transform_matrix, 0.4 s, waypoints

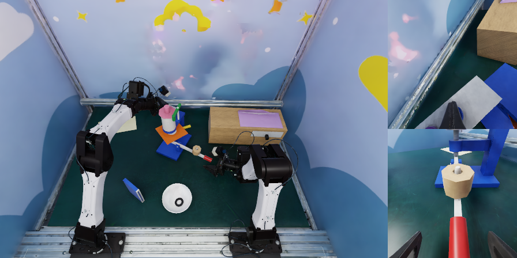R 357 -144 40, 39 88 -27, 91 -41 -2, 82. L 584 76 206, 53 -68 -50, -84 -47 -27, 0. Camera -131 -47 880, 63 -2 -77, -1 -100 2
right matrix: 0.130 0.912 0.390 0.357 0.240 -0.410 0.880 -0.144 0.962 -0.021 -0.272 0.040; gripper: 0.082
left matrix: 0.051 -0.844 0.534 0.584 -0.563 -0.467 -0.682 0.076 0.825 -0.266 -0.499 0.206; gripper: 0.000

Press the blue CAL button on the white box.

left matrix: 0.063 -0.847 0.527 0.581 -0.569 -0.465 -0.679 0.081 0.820 -0.257 -0.511 0.194; gripper: 0.001
